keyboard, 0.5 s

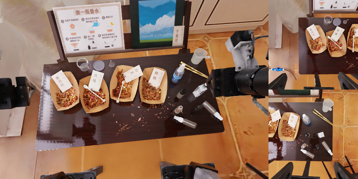R 249 420 188, -5 91 42, 100 1 10, 76. L -316 403 151, -4 89 46, 100 -1 9, 92. Camera 701, 0 93 36, 100 0 0

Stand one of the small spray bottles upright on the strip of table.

R> d55 f88 s27 i1 q17 j9 x23
